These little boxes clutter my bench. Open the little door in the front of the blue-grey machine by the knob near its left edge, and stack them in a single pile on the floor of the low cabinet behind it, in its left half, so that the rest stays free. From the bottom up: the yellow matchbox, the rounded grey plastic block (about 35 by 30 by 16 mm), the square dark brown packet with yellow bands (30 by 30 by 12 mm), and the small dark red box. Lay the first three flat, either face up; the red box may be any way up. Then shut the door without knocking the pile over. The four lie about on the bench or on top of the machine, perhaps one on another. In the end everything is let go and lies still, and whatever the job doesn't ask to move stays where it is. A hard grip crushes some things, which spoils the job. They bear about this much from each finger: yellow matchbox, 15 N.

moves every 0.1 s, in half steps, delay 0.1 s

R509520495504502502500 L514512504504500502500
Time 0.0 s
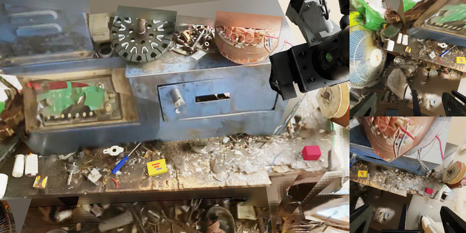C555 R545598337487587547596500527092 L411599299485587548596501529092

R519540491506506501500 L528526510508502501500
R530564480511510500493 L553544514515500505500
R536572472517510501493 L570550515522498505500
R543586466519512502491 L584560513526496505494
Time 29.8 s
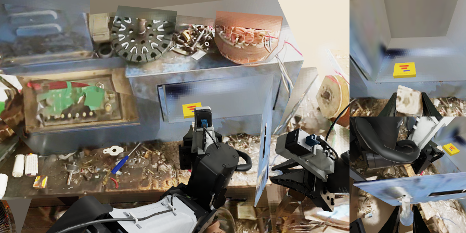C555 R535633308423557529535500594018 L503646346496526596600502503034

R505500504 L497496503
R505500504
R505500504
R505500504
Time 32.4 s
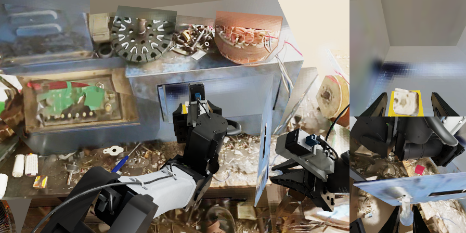C555 R535633308423557529535500594018 L502647363495525597600501505063

R505500504 L496504498
R505500504 L496504498
R505500504 L496504498
R505500504 L499504497
R505500504 L499504497
R505500504 L499504497
R505500504 L499504497
R505500504 L499504497
R505500504 L504496486
R505500504 L509488474
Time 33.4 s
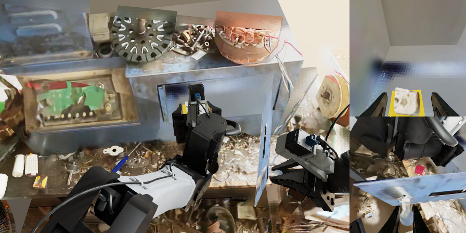C555 R535633308423557529535500594018 L501649362495527596600502505063

R505500504 L512482453
R505500504 L514468438506498496500
R505500504 L506456407509498495500
R505500504 L494454388509498493500
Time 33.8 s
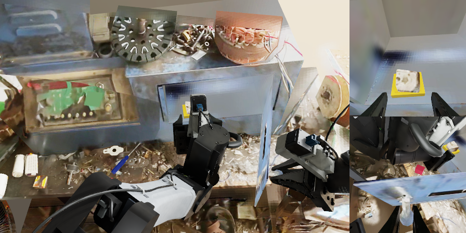C555 R535633308423557529535500594018 L502652353495529595600506503063

R505500504 L448456403508498491500
R505500504 L411458429509496489500
R505500504 L376470450507498490500
R505500504 L358482460504502491500
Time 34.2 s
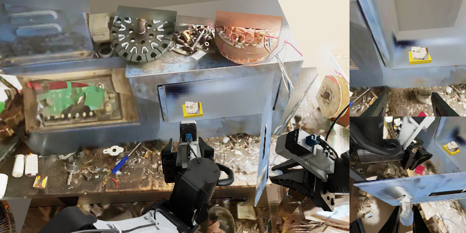C555 R535633308423557529535500594018 L489650338495529596600504504063

R505500504 L357490464503506493500
R505500504 L367492464504512495500
R505500504 L374494463503518497495
R505500504 L379496463503520499495
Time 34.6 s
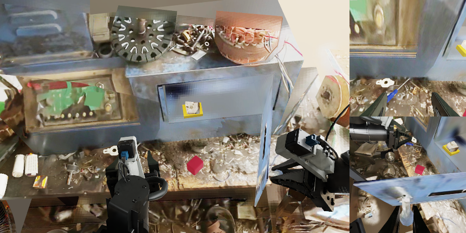C555 R535633308423557529535500594018 L458652331491530595600502509061

R505500504 L389492465503524499500
R505500504 L400492469504526500500
R505500504 L412490472506528501500
R504500506 L418492473506530501500
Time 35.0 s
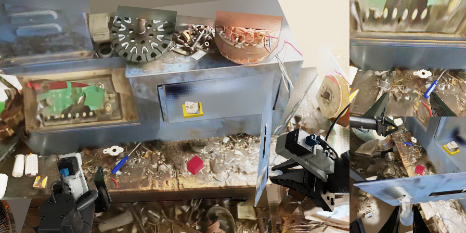C555 R535633308423557529535500594018 L432655324491533594600500509059

R505500504 L418490473506532501500
R505500504 L414494471506532502500
R505500504 L414498478506532502495
R505500504 L409486489511532505495
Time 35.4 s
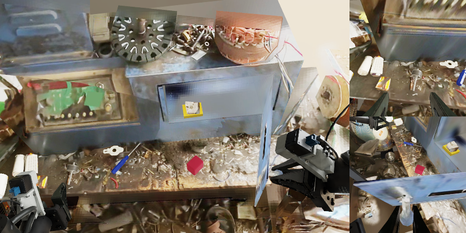C555 R535633308423557529535500594018 L412659316495537593600496507057

R505500504 L426496509512530507500
R505500504 L443510525513528510500
R505500504 L475516537511524509500
R505500504 L491512540509516508500
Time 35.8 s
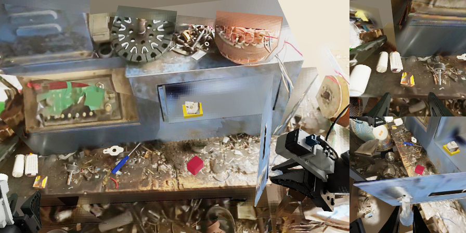C555 R535633308423557529535500594018 L400665317503535594600496498055

R505500504 L500496530509512508500
R505500504 L499488522508508508500
R505500504 L500480520508506508500
R505500504 L500478520508506508500
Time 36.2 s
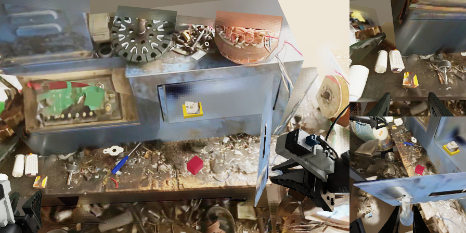C555 R535633308423557529535500594018 L399667318504534594600497497055

R505500504 L500480520507506505500
R505500504 L498480519507506505500
R505500504 L498484514507504505500
R505500504 L501490507503504503500
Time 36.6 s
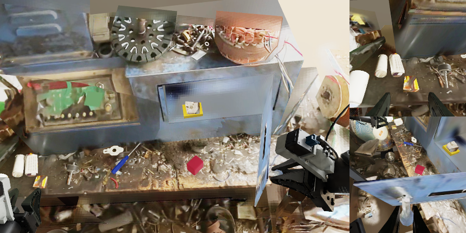C555 R535633308423557529535500594018 L399665320505532595600499495055

R505500504 L503496503
R505500504
R505500504
R505500504
